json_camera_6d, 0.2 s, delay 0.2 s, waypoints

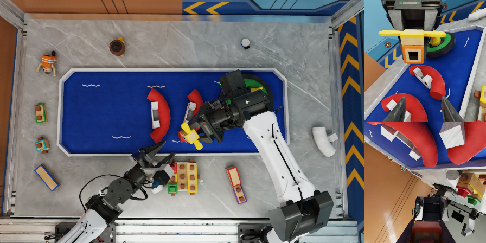R 18 30 704, -80 33 49, 54 75 38, 31. L -46 85 725, 71 -63 30, 52 77 37, 49. Camera 860, 1 -10 -100
{"right": {"position": [0.018, 0.030, 0.704], "rotation": [0.243, -0.574, 0.782, 0.542, 0.749, 0.381], "gripper": 0.031}, "left": {"position": [-0.046, 0.085, 0.725], "rotation": [0.469, 0.106, -0.877, 0.524, 0.766, 0.372], "gripper": 0.049}}

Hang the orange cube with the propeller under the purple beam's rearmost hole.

{"right": {"position": [0.017, 0.029, 0.704], "rotation": [0.243, -0.575, 0.781, 0.542, 0.748, 0.382], "gripper": 0.000}, "left": {"position": [-0.040, 0.078, 0.685], "rotation": [0.380, 0.214, -0.900, 0.541, 0.738, 0.404], "gripper": 0.050}}
